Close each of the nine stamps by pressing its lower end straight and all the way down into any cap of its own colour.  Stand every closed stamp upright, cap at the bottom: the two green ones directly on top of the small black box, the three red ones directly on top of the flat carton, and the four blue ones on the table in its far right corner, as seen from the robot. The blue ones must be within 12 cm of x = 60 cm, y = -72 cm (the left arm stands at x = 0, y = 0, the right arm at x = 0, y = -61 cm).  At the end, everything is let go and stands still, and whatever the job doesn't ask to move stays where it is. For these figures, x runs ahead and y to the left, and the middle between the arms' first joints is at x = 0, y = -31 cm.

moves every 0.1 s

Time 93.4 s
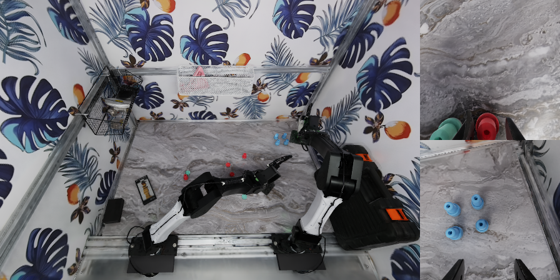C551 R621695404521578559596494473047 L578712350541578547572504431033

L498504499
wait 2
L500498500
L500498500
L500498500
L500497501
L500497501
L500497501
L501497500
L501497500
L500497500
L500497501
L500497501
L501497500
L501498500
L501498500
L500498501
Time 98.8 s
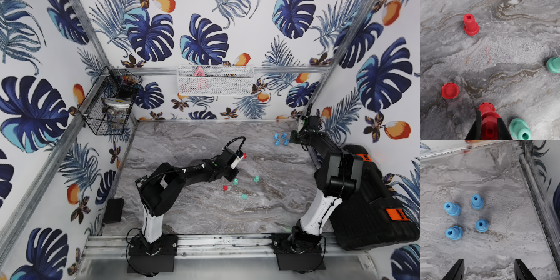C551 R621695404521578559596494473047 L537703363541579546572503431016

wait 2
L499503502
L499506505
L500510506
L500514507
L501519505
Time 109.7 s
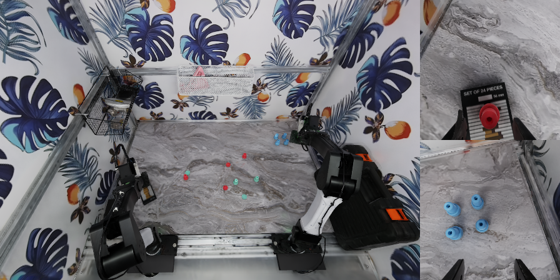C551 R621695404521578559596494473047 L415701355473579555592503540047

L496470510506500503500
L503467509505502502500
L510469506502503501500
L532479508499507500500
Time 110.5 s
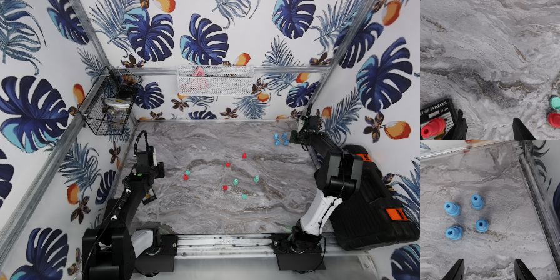C551 R621695404521578559596494473047 L442689364488576563599502516047

L573504524499512502500
L572503526500512502500
L573500529502512501500
L575498531503513501500
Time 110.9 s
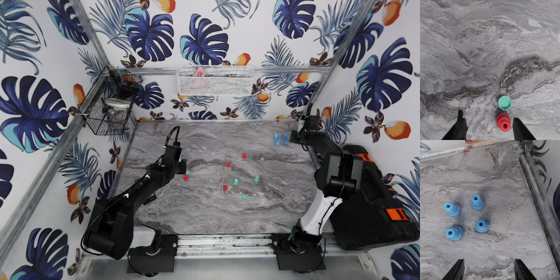C551 R621695404521578559596494473047 L470692370500579561600504495047

L577498531504513500500
L579499531504514500500
L579501530503515500500
L580502530502515500500
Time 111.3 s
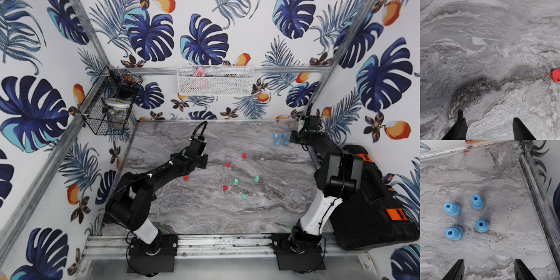C551 R621695404521578559596494473047 L497692378512579560597503476047

L581502529502517500500
L583504527501518501500
L583507523500520502500
L582511521499521503500
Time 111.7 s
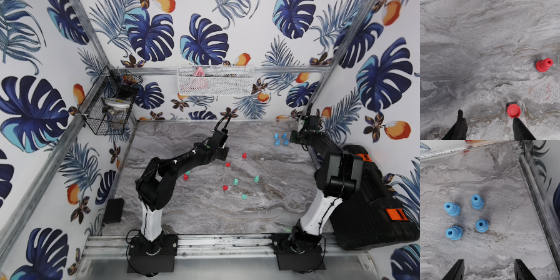C551 R621695404521578559596494473047 L525691388525576560591502459047

L581514518498521503500
L573518515497520504500
L566521511497519504500
L549528505496516505500
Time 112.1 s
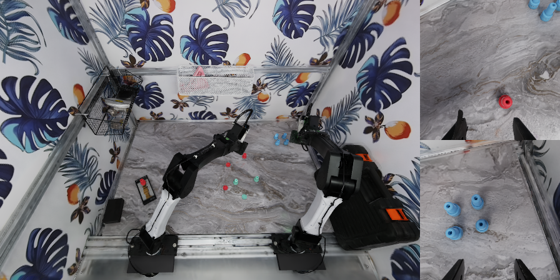C551 R621695404521578559596494473047 L550691395537575555582502442047

L537534502496513506500
L519536497496509506500
L509534496496506505500
L502527494497503504500
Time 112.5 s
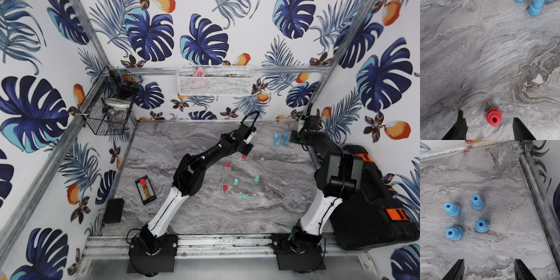C551 R621695404521578559596494473047 L557697396539577550577502436047

L502519496498502503500
L502517497499502503500
L502517497499502503500
L502517497499502502500
L502517497499502502500
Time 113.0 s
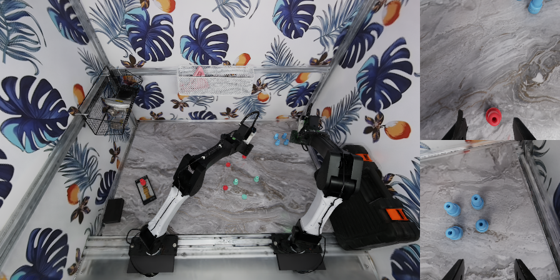C551 R621695404521578559596494473047 L557698396539578549577503436047

L502516498
L501514498
L500510498
L500503499
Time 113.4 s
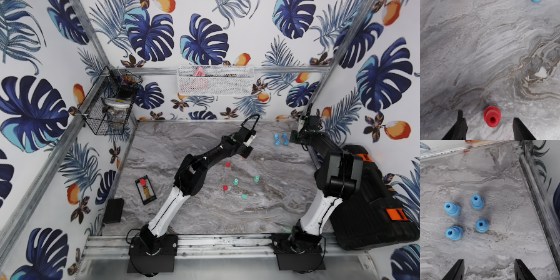C551 R621695404521578559596494473047 L557703395538580548576503435047

L501498501
L502495502
L501496501
L500496501
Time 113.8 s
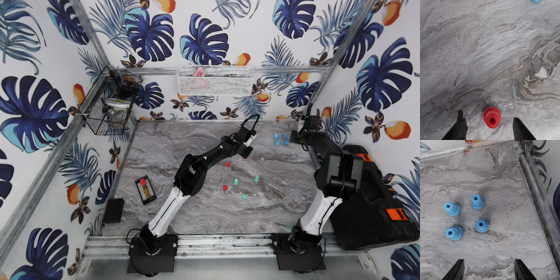C551 R621695404521578559596494473047 L557703395538579548575503434047

L500497500
L500497500
L500497500
L500497500
L500497500
L500497500
L500497500
L500497500
L500497500
L500498500
L500497500
L500501500500500500486
L501504500500500500486
L501513499500500500492
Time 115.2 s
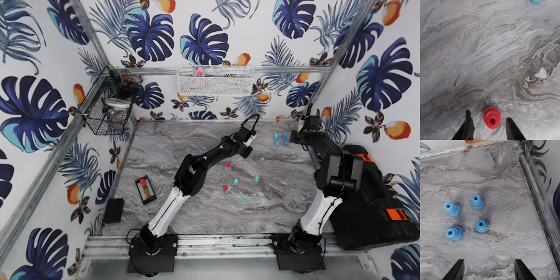C551 R621695404521578559596494473047 L557703395538579548575503434033

L502522499
L501528498
L501529499
L501524501
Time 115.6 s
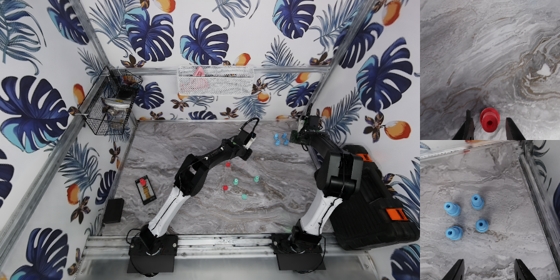C551 R621695404521578559596494473047 L558707394539579548575503434033

L501521502
L500520501
L499520500
L497521499
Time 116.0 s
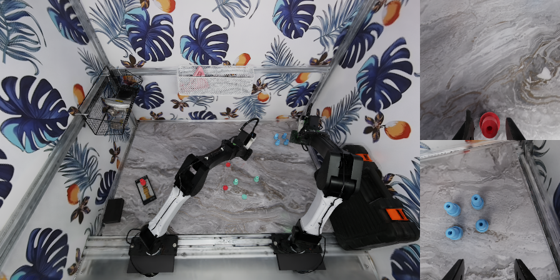C551 R621695404521578559596494473047 L558707395540577549575503434033

L498520499498499502500
L497520498498499502500
L497520499498499502500
L497518498498499502500
